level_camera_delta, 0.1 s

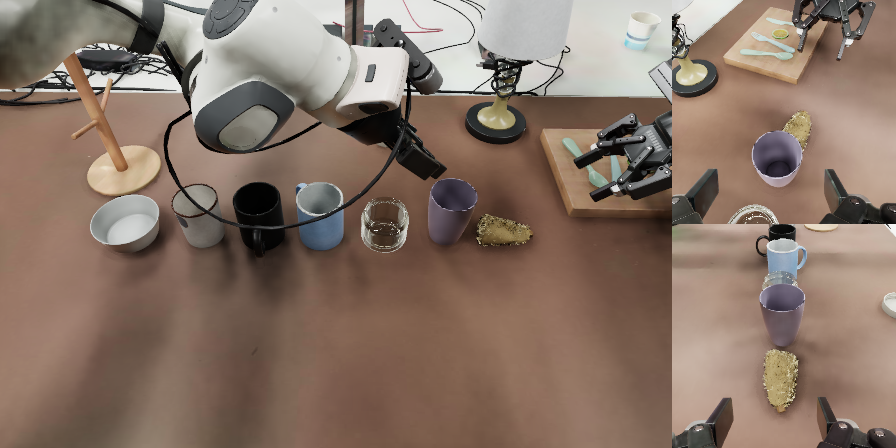R 390 529 544, -74 67 1, 2 0 100, 71. L 124 458 528, 65 72 25, 35 0 -94, 87. Camera 676, -1 76 65, 100 1 0

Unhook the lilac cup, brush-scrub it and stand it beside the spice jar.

done
